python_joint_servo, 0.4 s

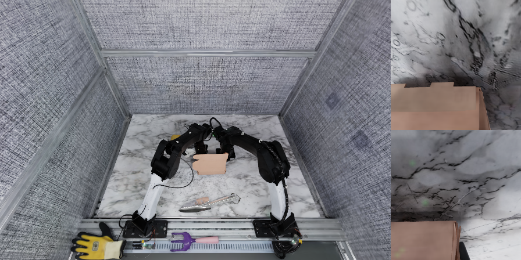R joints 31 124 96 -65 -3 29, 338 -93 28, -6 1 -100, 2 -100 -1, 4. L joints -33 135 112 -71 17 -109, 341 24 27, -20 -20 -96, 96 -24 -15, 0. Camera -124 72 881, 64 0 -77, 0 -100 0
right.servo_j([0.536, 2.157, 1.673, -1.126, -0.044, 0.511])
right.gripper.move(0.004)
left.servo_j([-0.576, 2.356, 1.959, -1.242, 0.289, -1.911])
left.gripper.move(0.000)

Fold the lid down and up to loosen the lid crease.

right.servo_j([0.534, 2.156, 1.675, -1.126, -0.056, 0.502])
right.gripper.move(0.000)
left.servo_j([-0.574, 2.354, 1.919, -1.203, 0.279, -1.910])
